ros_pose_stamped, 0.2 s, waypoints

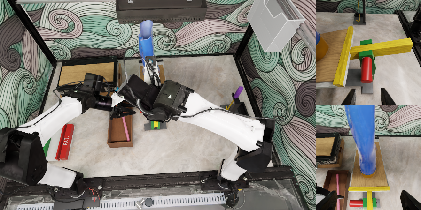R 275 -22 339, 85 0 -53, 1 -100 1, 83. L 270 63 189, 1 -89 -46, -100 -2 2, 32. Camera -124 -23 853, 52 -2 -85, -5 -100 -1
right_pose: {position: {x: 0.2747, y: -0.0217, z: 0.3387}, orientation: {x: 0.874, y: 0.005, z: 0.485, w: 0.003}}
right_gripper: {position: 0.0828}
left_pose: {position: {x: 0.2703, y: 0.0631, z: 0.1888}, orientation: {x: 0.613, y: -0.597, z: 0.365, w: 0.368}}
left_gripper: {position: 0.0322}

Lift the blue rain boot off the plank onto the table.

right_pose: {position: {x: 0.3039, y: -0.0163, z: 0.3692}, orientation: {x: 0.861, y: 0.013, z: 0.509, w: -0.005}}
right_gripper: {position: 0.0891}
left_gripper: {position: 0.0324}
